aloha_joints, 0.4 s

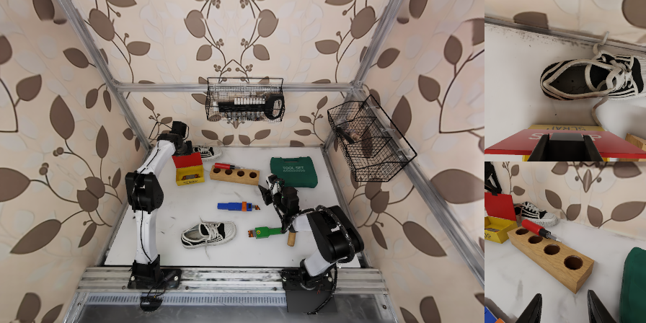R joints 16 92 23 55 -15 -3, 374 -148 129, 83 51 -23, 52 -85 -1, 43. L joints -7 132 125 -52 -9 -15, 571 263 151, 52 10 -85, 18 -98 0, 28. Camera -123 -57 912, 63 1 -77, 1 -100 -1
[-0.128, 2.302, 2.182, -0.910, -0.152, -0.260, 0.30, 0.284, 1.606, 0.400, 0.965, -0.256, -0.059, 0.46]

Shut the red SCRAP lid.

[-0.189, 1.912, 1.478, -0.442, -0.238, -0.275, 0.28, 0.282, 1.575, 0.387, 0.970, -0.265, -0.069, 0.46]
